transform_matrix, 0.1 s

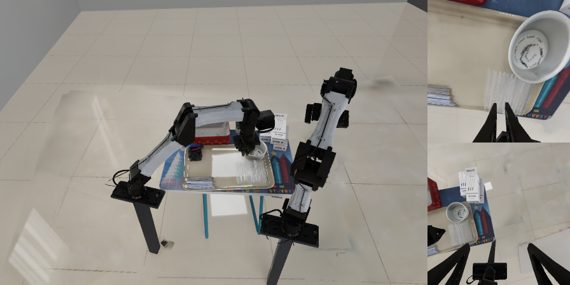R 275 -356 311, 49 -2 -87, 1 -100 2, 95. L 256 -85 102, 10 3 -100, 45 -89 2, 15. Camera -599 -182 953, 71 19 -68, 26 -96 0
right matrix: 0.874 0.005 0.485 0.275 0.014 -1.000 -0.016 -0.356 0.485 0.021 -0.874 0.311; gripper: 0.095
left matrix: 0.885 0.455 0.096 0.256 0.455 -0.890 0.026 -0.085 0.097 0.021 -0.995 0.102; gripper: 0.015

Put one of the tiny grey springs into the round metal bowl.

right matrix: 0.874 0.006 0.486 0.275 0.015 -1.000 -0.015 -0.356 0.486 0.021 -0.874 0.311
left matrix: 0.842 0.528 0.111 0.272 0.526 -0.849 0.053 -0.054 0.122 0.014 -0.992 0.111; gripper: 0.020
